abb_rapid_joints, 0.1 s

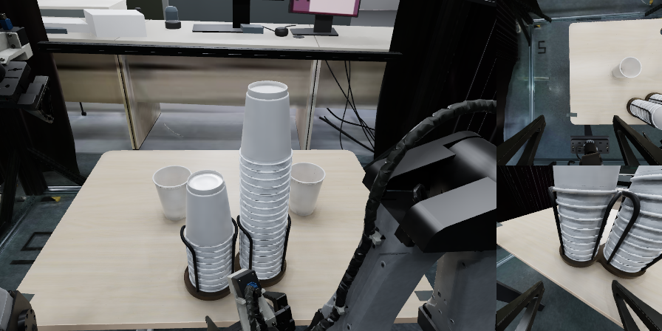R joints 101 105 25 32 65 42, 97 -1 43, 84 44 -31, 48 -88 5, 93. L joints 12 76 98 -84 5 12, 273 352 317, 48 1 -88, -2 -100 -2, 93. Camera -248 -1 553, 84 -4 -54, -3 -100 2
T_ROB_R: MoveAbsJ [101.0,105.1,24.8,32.4,65.4,42.3], vmax, fine, tool0;
T_ROB_R: g_MoveTo 93.2;
T_ROB_L: MoveAbsJ [12.2,76.4,98.5,-84.1,5.4,12.4], vmax, fine, tool0;
T_ROB_L: g_MoveTo 93.2;

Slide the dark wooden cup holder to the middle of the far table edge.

T_ROB_R: MoveAbsJ [101.5,111.9,27.6,46.3,69.5,36.8], vmax, fine, tool0;
